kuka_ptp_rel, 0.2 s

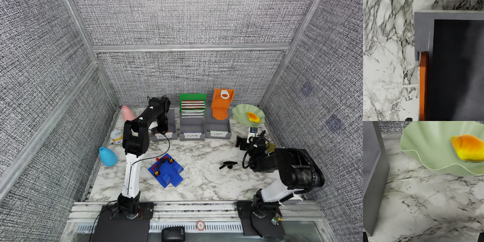R joints -4 90 18 50 2 3, 376 -333 84, 92 -9 -37, -10 -99 0, 93. L joints -16 131 118 -77 1 -112, 429 180 87, -1 -1 -100, 99 11 -1, 26. Camera -156 56 856, 66 1 -75, -1 -100 -2

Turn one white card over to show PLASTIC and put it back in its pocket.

L: PTP_REL {A1 -0.05, A2 -0.09, A3 -1.52, A4 1.44, A5 -0.01, A6 -0.07}
L: GRIP(25.4)
